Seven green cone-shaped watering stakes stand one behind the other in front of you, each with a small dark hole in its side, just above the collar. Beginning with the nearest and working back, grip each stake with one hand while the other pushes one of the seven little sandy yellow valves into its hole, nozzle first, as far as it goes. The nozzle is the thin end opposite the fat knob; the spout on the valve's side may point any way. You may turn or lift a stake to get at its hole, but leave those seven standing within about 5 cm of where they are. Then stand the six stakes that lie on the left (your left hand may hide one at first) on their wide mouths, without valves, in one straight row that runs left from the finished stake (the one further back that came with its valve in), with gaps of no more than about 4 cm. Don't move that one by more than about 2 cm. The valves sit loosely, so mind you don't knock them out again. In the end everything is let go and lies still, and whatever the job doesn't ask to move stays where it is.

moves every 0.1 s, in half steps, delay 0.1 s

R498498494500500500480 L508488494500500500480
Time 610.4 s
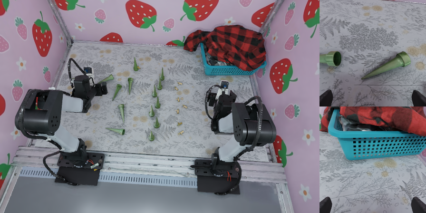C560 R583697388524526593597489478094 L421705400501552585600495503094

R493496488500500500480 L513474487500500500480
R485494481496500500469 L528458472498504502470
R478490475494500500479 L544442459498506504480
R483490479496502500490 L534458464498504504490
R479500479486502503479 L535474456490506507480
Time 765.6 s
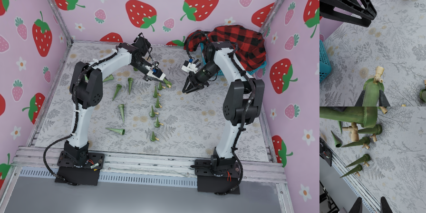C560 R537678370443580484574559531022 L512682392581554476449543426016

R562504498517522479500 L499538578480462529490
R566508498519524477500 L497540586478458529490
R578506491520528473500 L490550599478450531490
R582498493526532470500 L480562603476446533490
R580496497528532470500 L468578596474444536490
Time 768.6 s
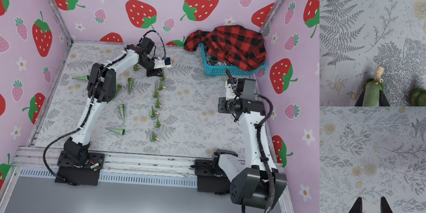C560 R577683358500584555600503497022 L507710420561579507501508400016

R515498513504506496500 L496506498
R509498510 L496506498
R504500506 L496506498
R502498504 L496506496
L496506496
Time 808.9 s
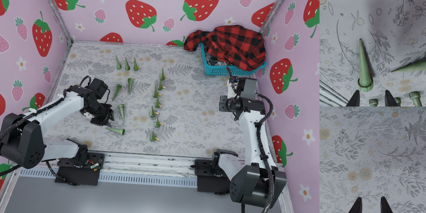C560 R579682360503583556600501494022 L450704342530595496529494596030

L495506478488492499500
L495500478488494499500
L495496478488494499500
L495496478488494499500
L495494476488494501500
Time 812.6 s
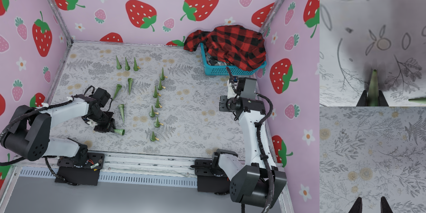C560 R579682360503583556600501494022 L451715338533594492525500597013

L494436526506504504490
L486456531504504508490
L484468533505506510490
L484478529505506510490
L486482529507508510490
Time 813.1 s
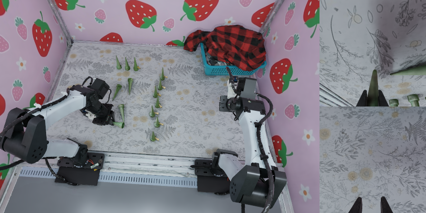C560 R579682360503583556600501494022 L451705344531595494526497597013

L486484529509508510490
L488484531509506510490
L490484531508506508490
L490484529508506508490
L490484529510506507490
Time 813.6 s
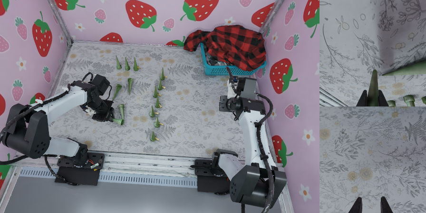C560 R579682360503583556600501494022 L450704347528596496529496596013

L490484529510506507490
L490486527510506507490
L491488523508504506490
L491488519506504506490
L493488516506502504490
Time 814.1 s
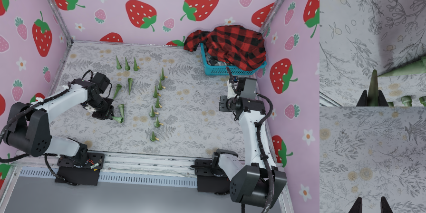C560 R579682360503583556600501494022 L449703349526597497531494595013

L493488516506502504490
L495488514506502504490
L495488514506502504490
L495490512
L496494506
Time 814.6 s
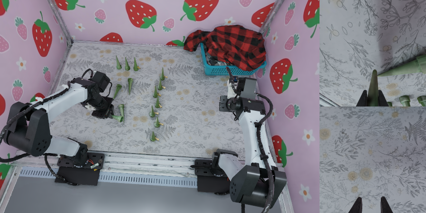C560 R579682360503583556600501494022 L449702351525597499531493595013

hold
hold
hold
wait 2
L497494518
L494490536502502500490
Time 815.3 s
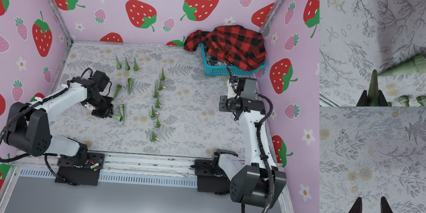C560 R579682360503583556600501494022 L448702351524597499532493595013

L490484563510510503490
L486482575519516509490
L489488557517516509490
L487490557523520511490
L484490565529524514490
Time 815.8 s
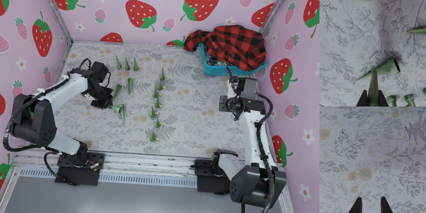C560 R579682360503583556600501494022 L447698363521598506538487591013

L483486581537528516490
L484482593543530517490
L484482597545532519490
L484480599547532519490
L484480601549532519490
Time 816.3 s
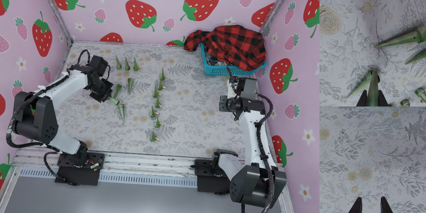C560 R579682360503583556600501494022 L444696375514596523556473579013

L484476605549532519490
L486476607551534519490
L488476607551534519490
L488472607553534519490
L490472607553534519490
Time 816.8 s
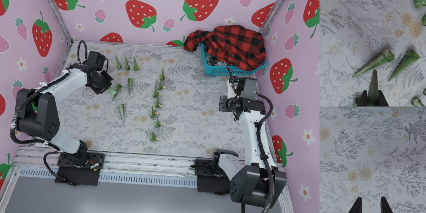C560 R579682360503583556600501494022 L441694390512589543573463558013

L490476603553534521490
L490478601553534521490
L490482597553534521490
L490482595555534519490
L494482595555534519490
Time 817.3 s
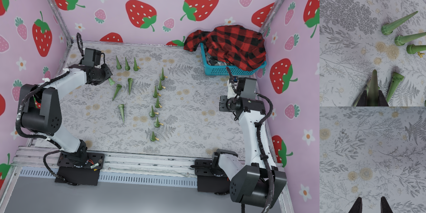C560 R579682360503583556600501494022 L437693405512578562586461532013

L500476594557536517490
L502472594557538517490
L501470592559538517490
L501470588561538516490
L505472586561538516490
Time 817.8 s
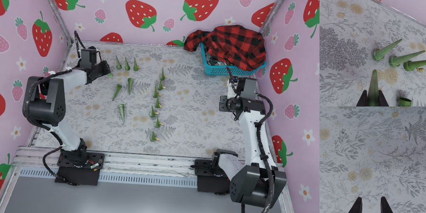C560 R579682360503583556600501494022 L434695420518563575594466506013

L505472582561538516490
L507470580563540518490
L507468578565540518490
L507464578569540518490
L508464574571540518490
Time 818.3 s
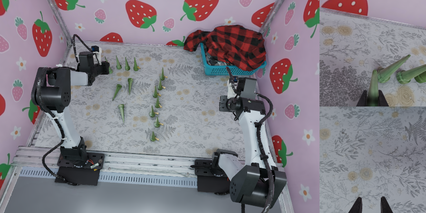C560 R579682360503583556600501494022 L432703431529549582595476480013

L510460568571538516490
L513450551561530512490
L514456535551524509490
L513468521541518508490
L509476517536514506490
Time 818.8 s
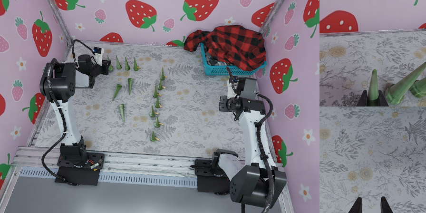C560 R579682360503583556600501494022 L432706439539534585592487463013

L505482516530512504490
L505486512526508502490
L504492508520506503490
L504498504516504501490
L504504502514504501490
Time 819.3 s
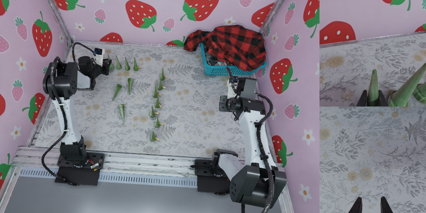C560 R579682360503583556600501494022 L433706441543526587590492458013

L502510502512504501490
L502510500508504502490
L502510498506504500490
L502510496
L502510496
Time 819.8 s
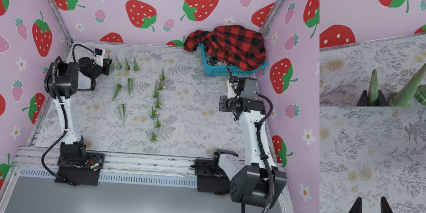C560 R579682360503583556600501494022 L433706442543523587590494457013

L502510496
L502510496
L502508496
L502508496
L502508496
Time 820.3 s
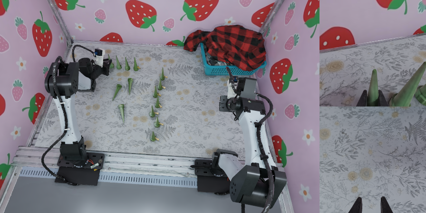C560 R579682360503583556600501494022 L433706442544520587590495456013

L500508496
L500508496
L500508496
L500508496
L500508496
L500508496
L500508496
L500508496
L500508496
L500508498
L500508498
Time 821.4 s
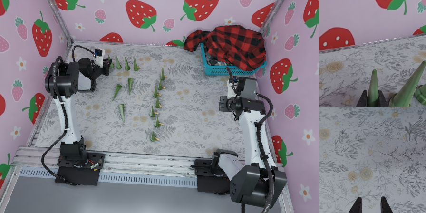C560 R579682360503583556600501494022 L433706442544520587589495456013

L500508498
L500508498
L500506498
L500506498
L502508498498500500518
L500510498498500500518
L495500488498500500515
L489454489510500501500
L486422473516500503500
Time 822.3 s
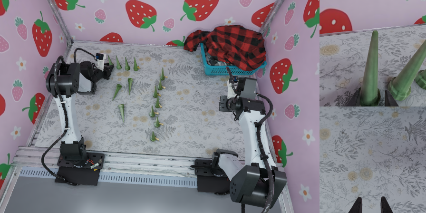C560 R579682360503583556600501494022 L433714439545527585589492456030

L485410453516502505500
L501392444521512515500
L511376445529520522500
L514374471535520522500
L521382475538526528500
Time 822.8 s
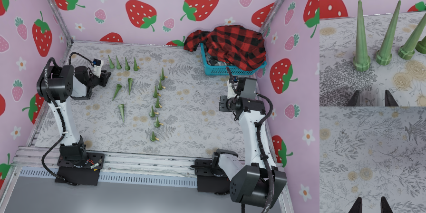C560 R579682360503583556600501494022 L432711423547536581587493452030

L522398471534532536500
L526404458533538542500
L527402456533540544500
L527410456533542546500
L529422454529542546500
